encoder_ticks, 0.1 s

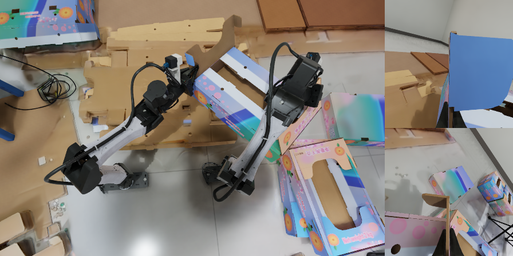R joints -37 67 99 -67 29 -23, 169 -460 427, 28 -82 -50, -60 -56 58, 3. L joints -46 77 58 24 -1 -19, 315 -97 386, 70 -71 9, -69 -64 34, 3. Camera -151 -29 1017, 36 -6 -93, -8 -100 3
1626,2810,3177,1283,2381,1786,3,1520,2925,2708,2321,2042,1826,3

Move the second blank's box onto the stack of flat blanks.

1632,2813,3178,1281,2386,1795,0,1523,2922,2705,2323,2044,1827,0
